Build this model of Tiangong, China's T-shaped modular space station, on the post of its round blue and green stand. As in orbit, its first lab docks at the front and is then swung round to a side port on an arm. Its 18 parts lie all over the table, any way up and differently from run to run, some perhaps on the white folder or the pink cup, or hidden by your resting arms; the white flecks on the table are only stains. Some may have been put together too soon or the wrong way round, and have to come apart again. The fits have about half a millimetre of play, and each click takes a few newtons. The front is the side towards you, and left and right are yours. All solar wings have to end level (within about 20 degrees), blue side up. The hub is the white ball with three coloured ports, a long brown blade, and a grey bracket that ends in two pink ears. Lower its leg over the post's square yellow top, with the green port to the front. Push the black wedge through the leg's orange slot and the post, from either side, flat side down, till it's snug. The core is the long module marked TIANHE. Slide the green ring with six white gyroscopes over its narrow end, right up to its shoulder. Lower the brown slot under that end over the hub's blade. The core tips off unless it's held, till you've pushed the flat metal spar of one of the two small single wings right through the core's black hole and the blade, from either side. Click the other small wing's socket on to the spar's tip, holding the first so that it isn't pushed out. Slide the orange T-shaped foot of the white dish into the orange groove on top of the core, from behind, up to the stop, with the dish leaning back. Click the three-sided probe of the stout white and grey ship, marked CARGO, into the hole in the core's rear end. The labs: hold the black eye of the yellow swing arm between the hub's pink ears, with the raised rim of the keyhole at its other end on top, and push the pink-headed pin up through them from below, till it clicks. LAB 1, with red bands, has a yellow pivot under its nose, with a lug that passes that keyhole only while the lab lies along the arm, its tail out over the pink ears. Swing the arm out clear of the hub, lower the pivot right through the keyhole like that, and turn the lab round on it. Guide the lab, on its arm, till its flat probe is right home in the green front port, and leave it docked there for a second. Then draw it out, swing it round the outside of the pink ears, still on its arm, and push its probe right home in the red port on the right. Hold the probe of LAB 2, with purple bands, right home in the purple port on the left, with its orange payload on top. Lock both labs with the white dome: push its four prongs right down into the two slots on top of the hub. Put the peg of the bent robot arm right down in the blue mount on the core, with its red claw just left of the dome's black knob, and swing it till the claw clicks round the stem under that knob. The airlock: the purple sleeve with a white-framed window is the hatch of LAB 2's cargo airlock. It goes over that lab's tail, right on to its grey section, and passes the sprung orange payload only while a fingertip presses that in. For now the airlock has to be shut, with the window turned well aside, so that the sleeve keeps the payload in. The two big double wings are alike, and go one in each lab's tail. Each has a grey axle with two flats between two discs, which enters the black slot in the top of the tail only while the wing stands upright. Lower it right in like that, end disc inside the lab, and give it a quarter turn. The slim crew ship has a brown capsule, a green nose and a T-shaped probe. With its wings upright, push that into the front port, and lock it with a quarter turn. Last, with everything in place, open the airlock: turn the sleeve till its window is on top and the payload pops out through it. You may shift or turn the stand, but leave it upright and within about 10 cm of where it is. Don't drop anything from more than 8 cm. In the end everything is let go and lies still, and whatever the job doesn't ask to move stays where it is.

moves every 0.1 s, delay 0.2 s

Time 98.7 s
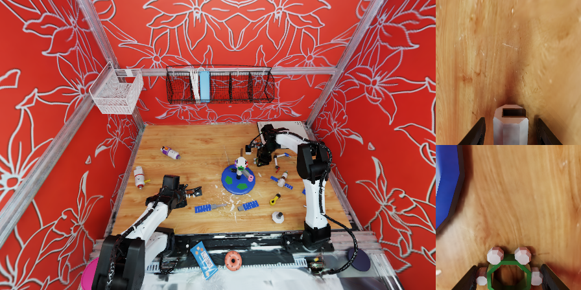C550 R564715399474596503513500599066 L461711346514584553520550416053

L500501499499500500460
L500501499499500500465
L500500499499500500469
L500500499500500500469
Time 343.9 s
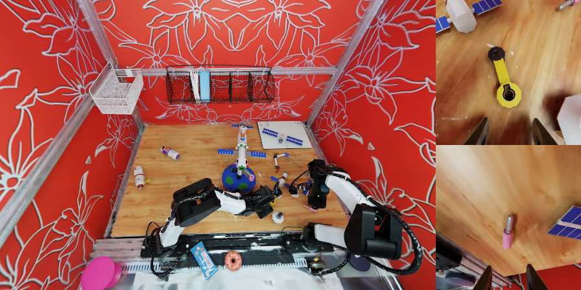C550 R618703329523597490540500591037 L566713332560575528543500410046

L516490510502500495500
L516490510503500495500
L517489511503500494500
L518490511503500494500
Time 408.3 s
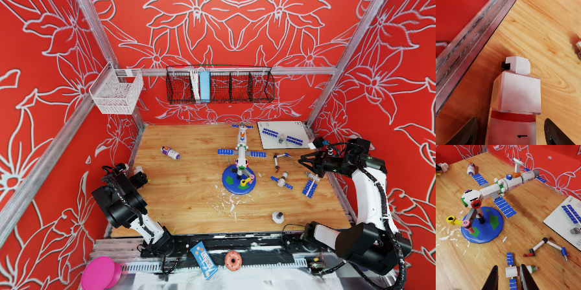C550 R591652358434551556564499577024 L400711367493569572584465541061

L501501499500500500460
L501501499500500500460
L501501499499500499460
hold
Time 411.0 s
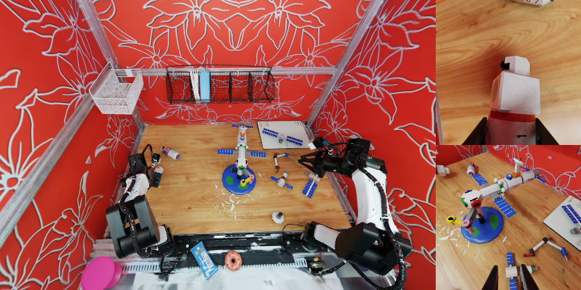C550 R591652358434551556564499577024 L424700361490587549596522480048

L507485490495521521490
L507487489494521521490
L506487488494521521490
L505487488494521521490
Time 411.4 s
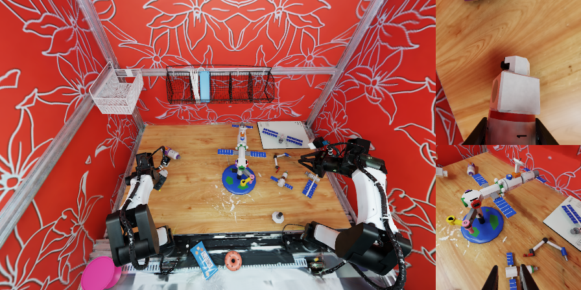C550 R591652358434551556564499577024 L429698358486588545584535458048

L504487487494520521490
L503488487494520521490
L503489486493520520490
L502490486493520520490
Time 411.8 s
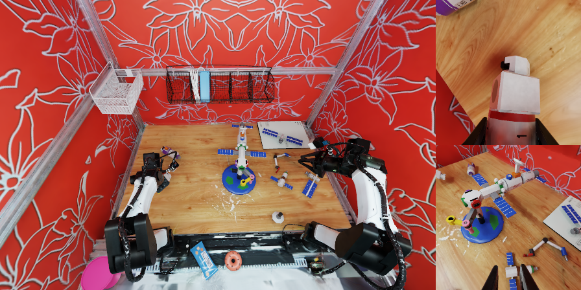C550 R591652358434551556564499577024 L432696354480589541566543438048

L501491485492520520490
L500492485493520521490
L499492484493520521490
L499493483492520521490
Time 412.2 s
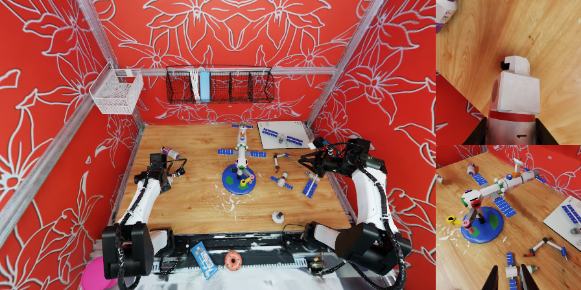C550 R591652358434551556564499577024 L435694351474588539543547423048

L498496481491520521490
L497499480490520521490
L495500480490520521490
L495501480490520522490
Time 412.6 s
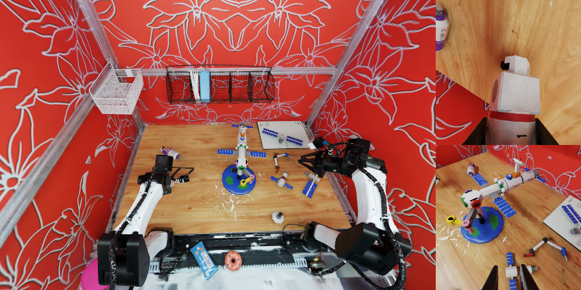C550 R591652358434551556564499577024 L437691348468586540517547413048

L494500480490519522490
L494500481490519523490
L492500481490519523490
L491500481490519523490
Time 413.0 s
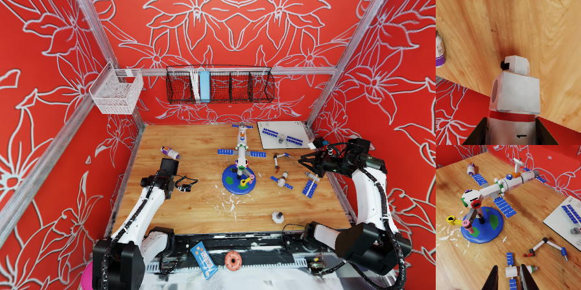C550 R591652358434551556564499577024 L439690344463583541490540409048

L490500481490519523490
L490500482490519524490
L490502484490518524490
L489504484490517524490
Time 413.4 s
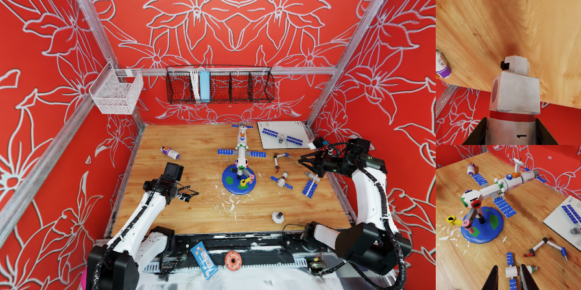C550 R591652358434551556564499577024 L439689341457580543466530411048

L489507487492512520490
L489509489495508515490
L489509492496504512490
L490509494498503510490
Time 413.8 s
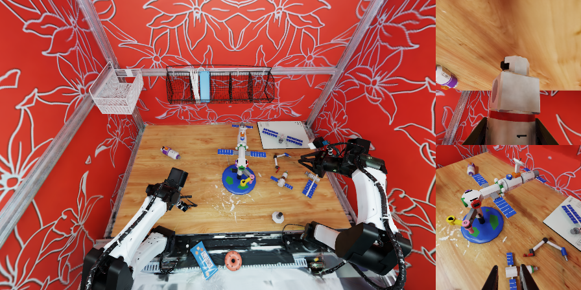C550 R591652358434551556564499577024 L440690338453576544447516417048

L492508497499503509490
L493509497500503508490
L493506498500502507490
L493503498501501506490
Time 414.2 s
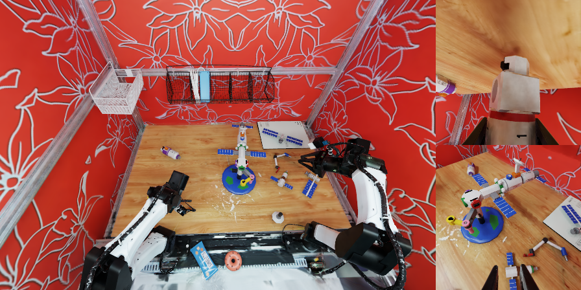C550 R591652358434551556564499577024 L439693336450575544443510418048

L493500499502500505490
L493500498501500505490
L493501497501499505490
L493501497501499506490
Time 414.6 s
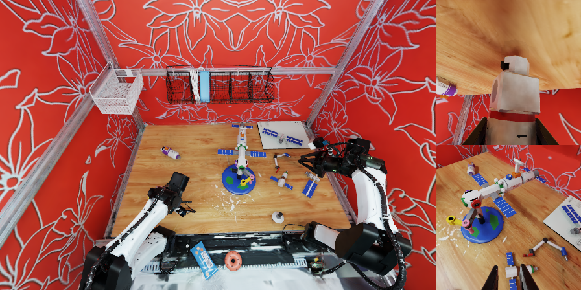C550 R591652358434551556564499577024 L439694337450575544442509419048

L494501497501499505490
L496499499501500503490
L497498500
hold
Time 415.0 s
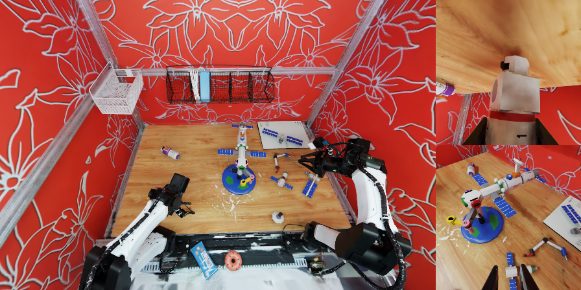C550 R591652358434551556564499577024 L437694336447573544441507419048

hold
hold
hold
L501505499499501500490
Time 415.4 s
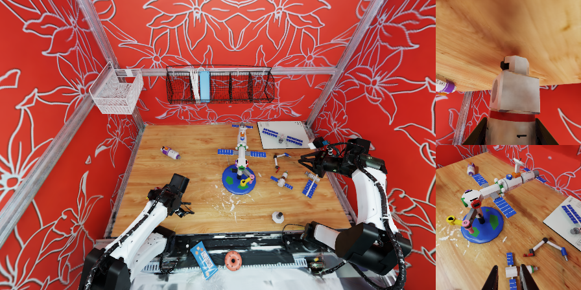C550 R591652358434551556564499577024 L437694336447571546441507420048

L501508500500502500490
L501510500500503500490
L502509501501503500490
L503507503502504499490
L503507503502504499490
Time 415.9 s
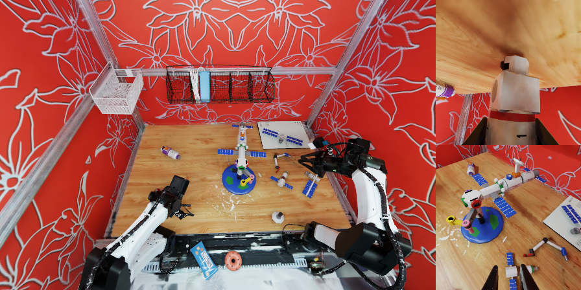C550 R591652358434551556564499577024 L437697335447572545440506420048

L503505503502503499490
L503502503502502499490
L503500503
L502499502
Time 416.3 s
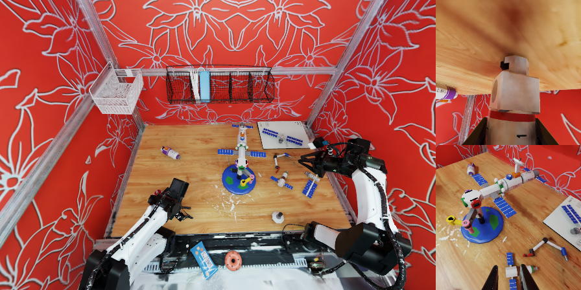C550 R591652358434551556564499577024 L437699335448571548437506422048

L502500502
L502500501
hold
hold
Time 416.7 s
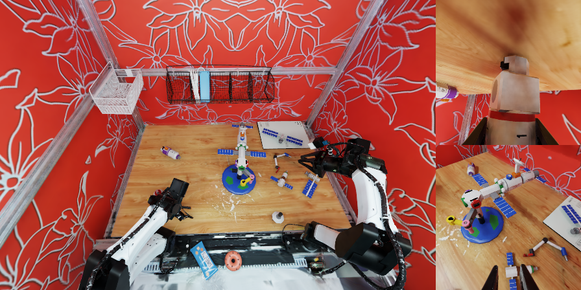C550 R591652358434551556564499577024 L437699336448570549437507422048

hold
L501500500500501499514
L501500500500501499514
L501500500500500499513
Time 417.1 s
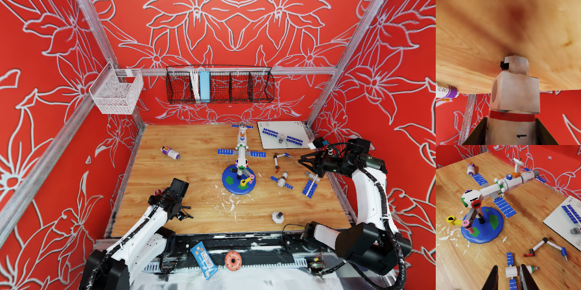C550 R591652358434551556564499577024 L437699336448570549437507423048

L500502499
L500502499
hold
hold
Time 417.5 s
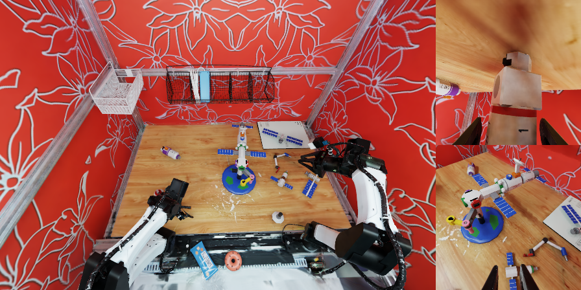C550 R591652358434551556564499577024 L437698336449570550437509423061

hold
L503496497
L505491495
L507482492
L508474492
L508470492500497498500
L505471490498495497500
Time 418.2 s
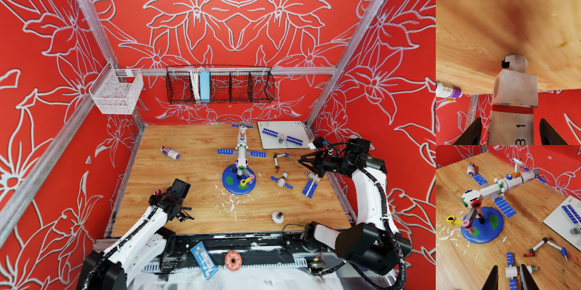C550 R591652358434551556564499577024 L440697335450571550435508424061

R496494513503497500540 L503475491495492493500
R491489526506494500540 L504479493492489489500
R486484538508492500526 L507486495489489487500
R482482542510492501506 L508490496489490485500
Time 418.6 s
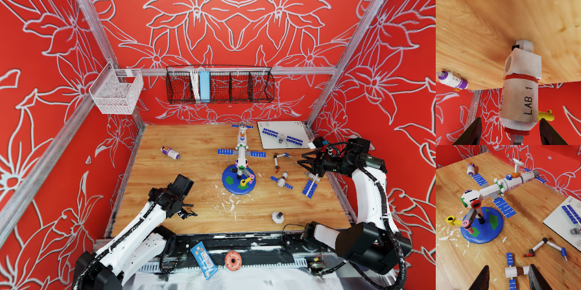C550 R590652359434550555563499577052 L443688334453574549437511423061

R481480543511492502500 L509492496490491485500
R488483532509495502500 L507494495493493488500
R485483531509495502500 L508493497494493488500
R480483532510494503500 L509493499493493487500
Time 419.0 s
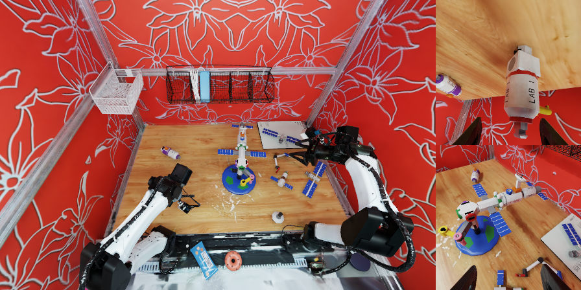C550 R585649371428547552555494583068 L445685335459583537446510417061

R473481536511492503500 L510490501492491485500
R480484529509494503500 L509492500494493488500
R479484528509494503500 L510492500494493487500
R475482528510494504500 L511492500494493486500
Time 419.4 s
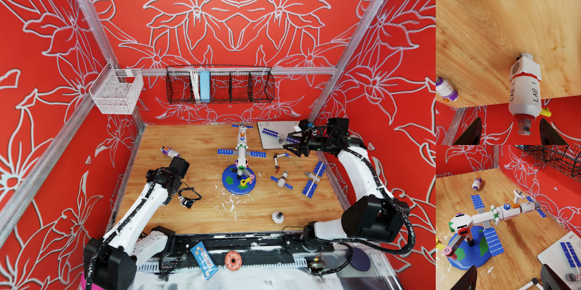C550 R578646380423542549549489586068 L447683336466589530453511413061

R467481532511492504500 L511489502493491484500
R475485525508494504500 L510492501495493488500
R475484523508494504500 L510492501495493487500
R471483523509493504500 L510492501494493487500
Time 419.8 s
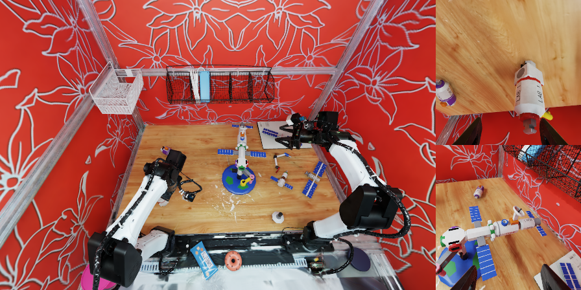C550 R570643388419537545543485589068 L449681338476594524460513409061

R463481525511491505500 L511488505494491484500
R471486520509493504500 L510490503496493487500
R471487518508494505500 L511491503495493487500
R468485518508494505500 L511490503495493486500
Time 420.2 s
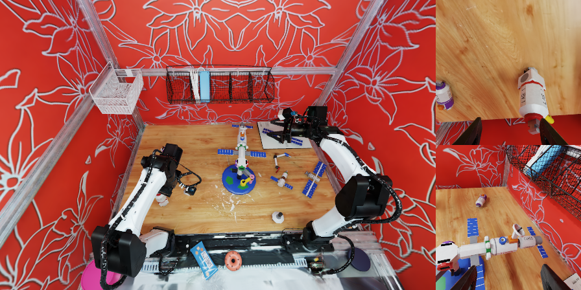C550 R561641394414531540536481591068 L451679340485597520467514407061

R459482519510492506500 L511488507494491484500
R468485515508494505500 L509490504496493487500
R468487513508494505500 L510490504496493486500
R466486512508494505500 L511489504495492485500
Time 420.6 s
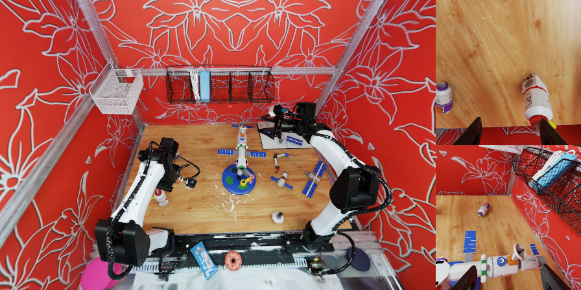C550 R550639398410526535529478593068 L453676343494599516475514404061

R456485513510492506500 L511487509495491483500
R465488510508493505500 L510490506496493486500
R466489508507494506500 L510490505496493485500
R465488507507494506500 L510488506496492484500
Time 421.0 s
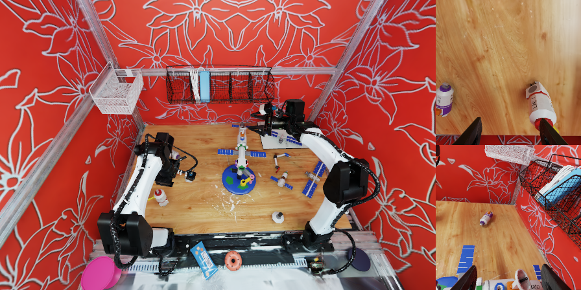C550 R539638401406520528523475594068 L454674346505599514483514403061

R457486506509492507500 L510485511496491482500
R465488504508493506500 L510488508497493485500
R465490502507494506500 L510488507496493484500
R465490501507494506500 L509487508497492483500
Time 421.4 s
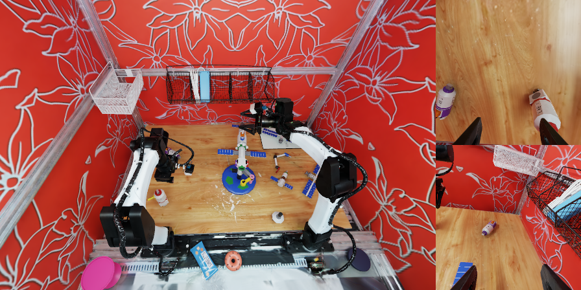C550 R527637401403515520516472595068 L455672349515598513491514401061

R458489500508493507500 L508484513497491481500
R465490498507494506500 L508488509497493485500
R465493496506494506500 L509487509497493484500
R465492496506494507500 L508486510497492483500
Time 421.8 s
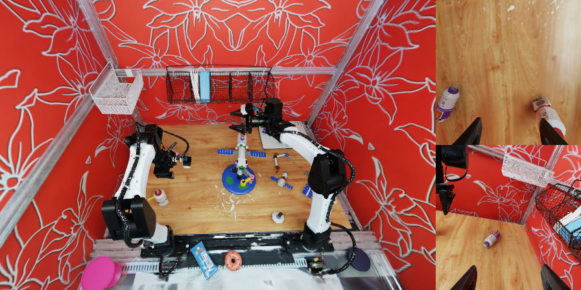C550 R516637400401510512509469595068 L455670353526596514500514401061

R459491494507493508500 L506483514498491481500
R466492494506494507500 L506486510498493484500
R466493491505494507500 L507486510498493483500
R467492491505494507500 L506484511498492482500
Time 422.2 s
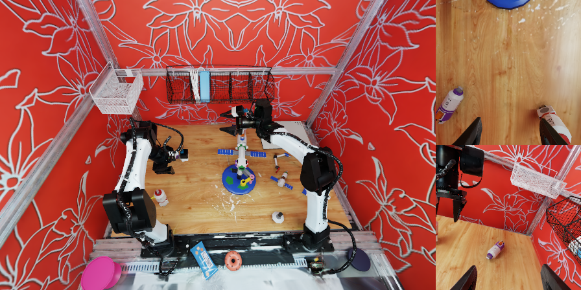C550 R505637398400505504502466594068 L455667358535592516508514401061

R461492489506493508500 L504482515499491480500
R468494490505495507500 L504485511499493483500
R468497487504495507500 L504485511499493483500
R468496486504495507500 L503483513499493482500
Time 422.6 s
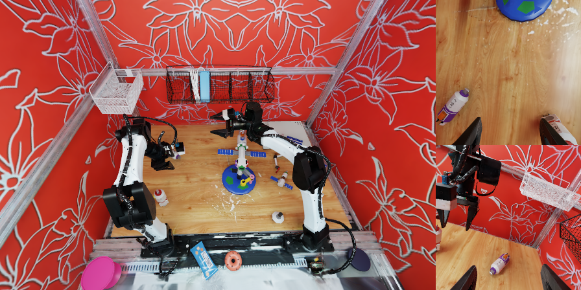C550 R494638394400500495495464593068 L454665362545587519517513402061

R463496484505494508500 L500480517499491480500
R470495487504495507500 L502484512499493483500
R471498483504495507500 L501484511499493482500
R472497482504495508500 L500482512500493481500
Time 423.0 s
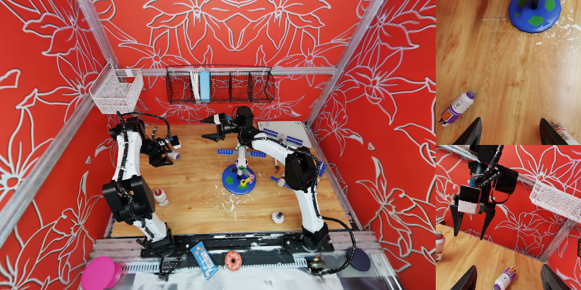C550 R484639388401496486489461591068 L452663367553582523525511404061

R467497479504494509500 L496479517501491479500
R473497483503495508500 L499483513501493482500
R473499479503495507500 L499482512501493482500
R474499477503495508500 L497481513502493481500
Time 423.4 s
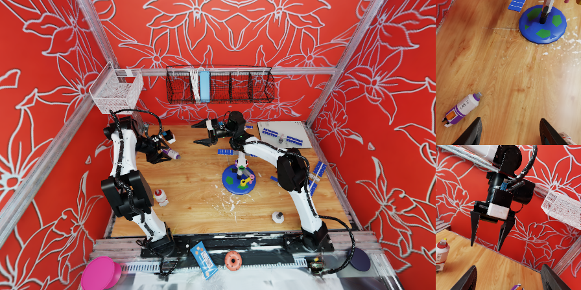C550 R475640381403492477482458589068 L449660371560575528533509406061

R471499474503494509500 L492479517502491479500
R476499479502495507500 L494483513501493482500
R476502477501495507500 L494482512502493482500
R477502475501495507500 L492481513503493481500
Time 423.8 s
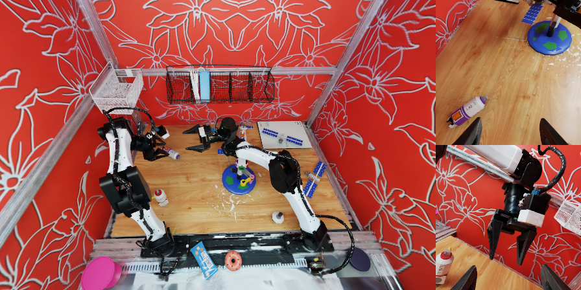C550 R467642373406488468477455586068 L445658375566567534540507409061

R475503472501494508500 L487479516504491479500
R480502477501496507500 L491482513503493482500
R480509477499496505500 L498485508502496486500
R481514479497496504500 L504486505502499490500
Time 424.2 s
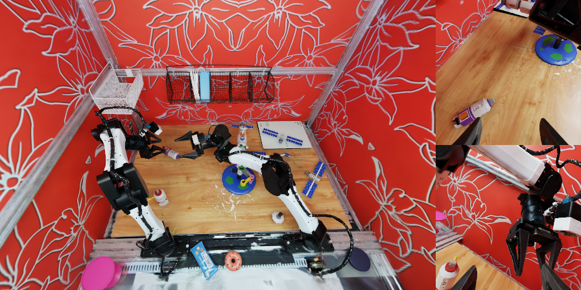C550 R460645364410484460471453584068 L440656378570559541547505412061

R480516480496496503500 L504486504502499492500
R480527482493497500500 L504488503502499492500
R482534485490498497500 L504489502501499492500
R484536490488500496500 L503491502501499493500
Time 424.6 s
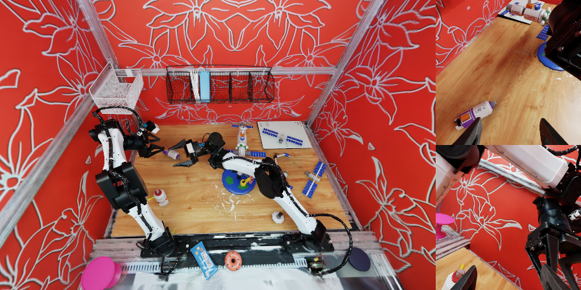C550 R455650356413483454466454582068 L440655379572555543549504413061

R486541495487501494500 L502493501500499495500
R487547497485502492500 L501496500500499497500
R487551498484503490500
R489538500487504493500
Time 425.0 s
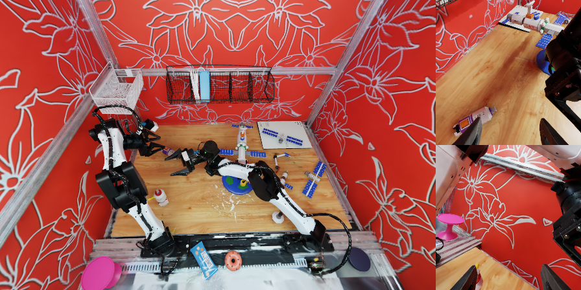C550 R451660351414484451459463584068 L441653380574550544550502413061

R489537497487504493500
R489538495487504493500
R489542493487504492500
R490538495489504493500
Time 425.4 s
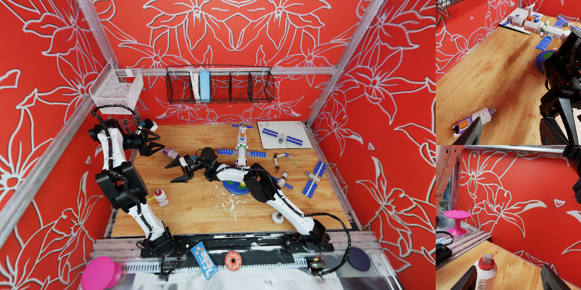C550 R449672350414487451455477586068 L441652380575549544550502413061

R491534493490503494500
R492526493491503496500
R493523492492503496500
R493522492493502497500
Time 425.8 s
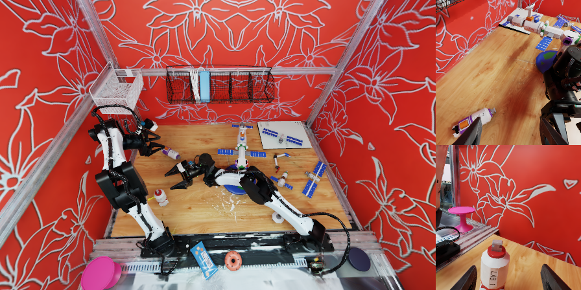C550 R447682346414490450452488587068 L441652380575549544550502414061

R494520493494503498500
R494518495495503498500
R495515496496503499500
R495513496496503499500
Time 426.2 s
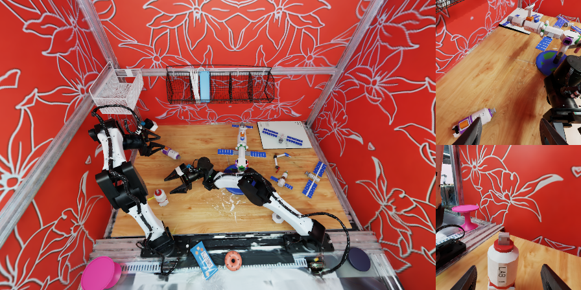C550 R446687343414491449449494586068 L441652380575549544550502414061

R495513496496503499500
R495514495496503499500
R496511497497503500500
R496509498497504501500
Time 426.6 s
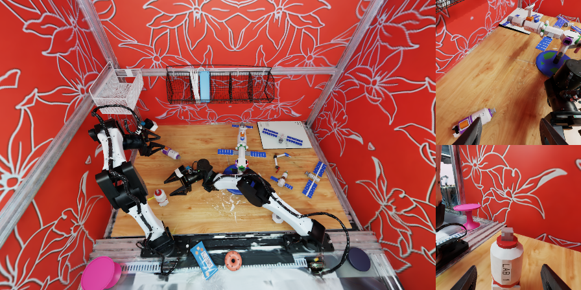C550 R446689342415492448448497586068 L441652380575549544550502414061

R497507500498504501500
R497506501498504501500
R497506501498504501500
R497506501498504501500
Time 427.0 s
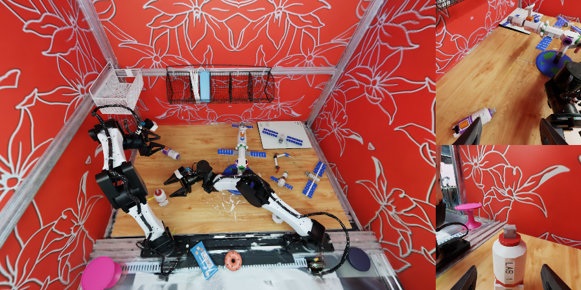C550 R446690341415491448448499585068 L441652380575549544550502414061

R497506501499504501500
R498505500499503500500
R499502501
R499500501
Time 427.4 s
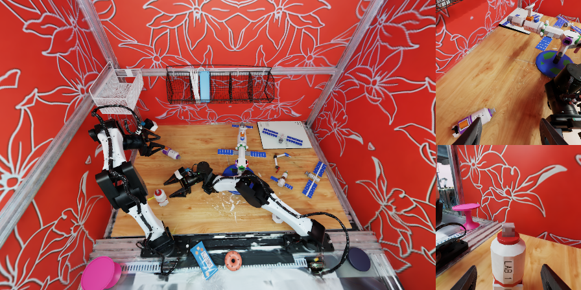C550 R445691341414490450450499586068 L441653380575549544550501414061

hold
hold
hold
hold
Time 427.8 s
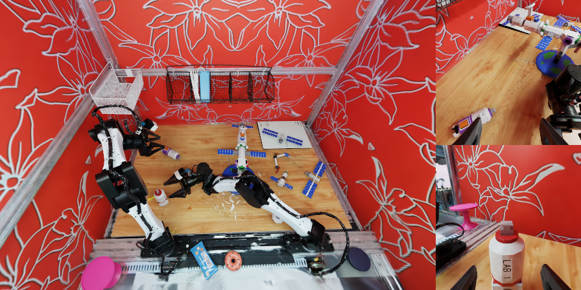C550 R445692341413490451451500587068 L441653380575550544550501414061

R492499495
R485498491
R483498490501499500500
R482497489
R484498492
R486498496
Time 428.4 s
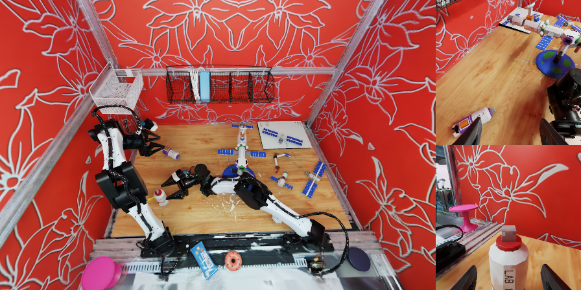C550 R442692338414490450450499587068 L441653380575550544550502414061

R490499500
R491499499
R491499499
R490498497
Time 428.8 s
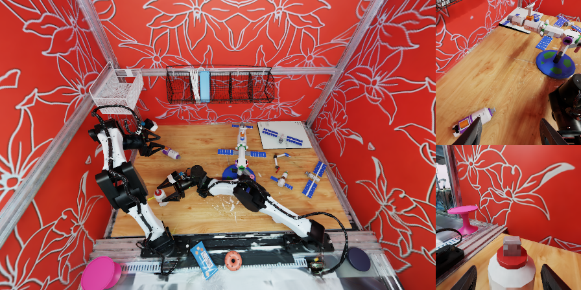C550 R438691336414490450450500587068 L441653380575550544550502414061

R489497496
R490498496
R493498498
R496498500
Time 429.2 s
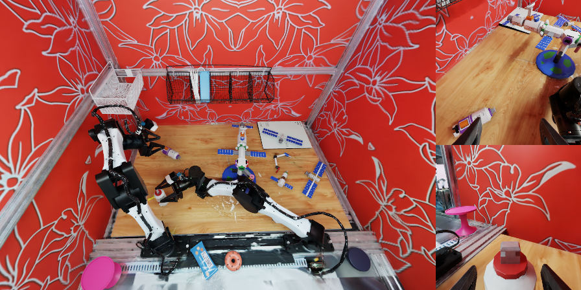C550 R436691335414490450450500587068 L441653380575550544550502414061

R498498501
R498498502
R498498501
R498497501
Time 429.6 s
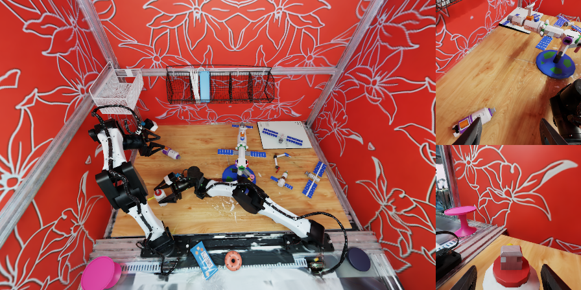C550 R435691334414491450450500587068 L441653380575550544550502414061

R499498501
hold
hold
hold
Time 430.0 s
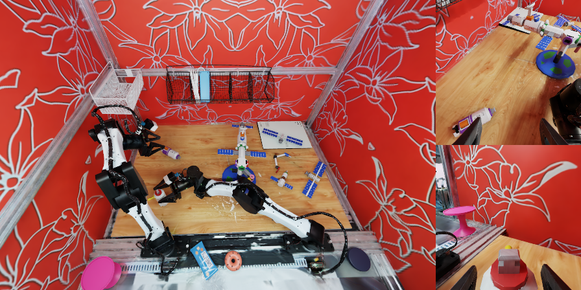C550 R434691334414491451450499587068 L441653380575550544550502414061

R500500500500499500460
R500500500500499500460
R500500500500499500460
R501500500499499500460
